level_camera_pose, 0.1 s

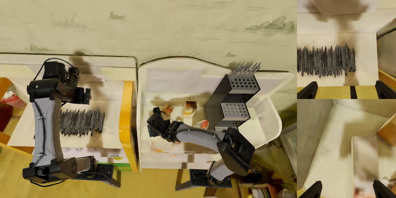R 71 835 352, -16 83 53, 96 0 28, 81. L -301 598 391, 1 88 47, 100 1 -5, 92. Camera 910, 2 84 54, 100 -2 0
R518709338484583553596500528081 L425649348501588547600501495092

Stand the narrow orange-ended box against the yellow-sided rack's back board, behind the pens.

R519708337485586549595499531090
